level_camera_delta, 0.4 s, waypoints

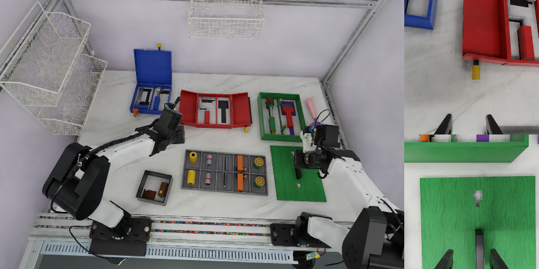R 386 780 355, 3 92 40, 100 -2 -4, 35. L -85 774 463, 15 79 59, 99 -17 -3, 32. Camera 853, 2 86 51, 100 -2 0

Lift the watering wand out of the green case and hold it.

R454474646478505505501 L487414459445490462501
